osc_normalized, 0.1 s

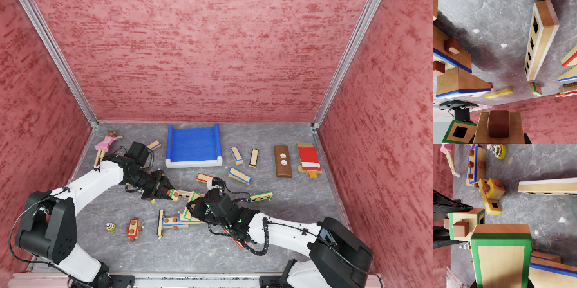R 227 18 122, 47 69 -56, 1 -64 -77, 31. L 275 100 121, -4 -68 -73, 96 -22 15, 31. Camera -126 -62 893, 64 0 -77, 0 -100 0

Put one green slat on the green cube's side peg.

[0.000, 0.000, 0.000, 0.000, 0.000, 0.000, 1.00, 0.000, 0.000, 0.000, 0.000, 0.000, 0.000, 1.00]
